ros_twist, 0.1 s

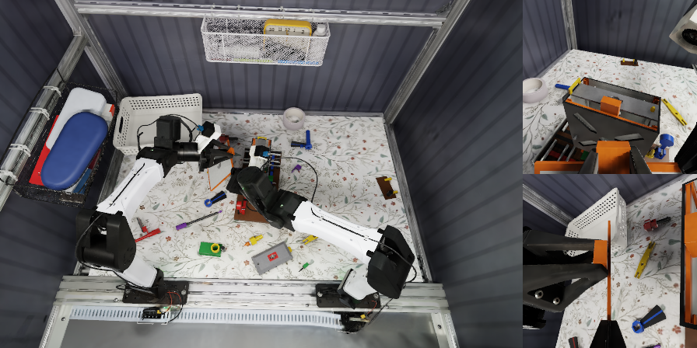R 313 59 247, 74 50 -44, 13 -75 -65, 3. L 374 84 254, 19 -94 -28, -97 -22 7, 24. Camera -100 -15 981, 48 -1 -88, 2 -100 2

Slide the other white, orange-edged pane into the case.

right_twist: {linear: {x: 0.000, y: 0.000, z: 0.010}, angular: {x: 0.00, y: 0.00, z: 0.00}}
right_gripper: {position: 0.000}
left_twist: {linear: {x: 0.000, y: 0.000, z: 0.000}, angular: {x: 0.00, y: 0.00, z: 0.00}}
left_gripper: {position: 0.042}
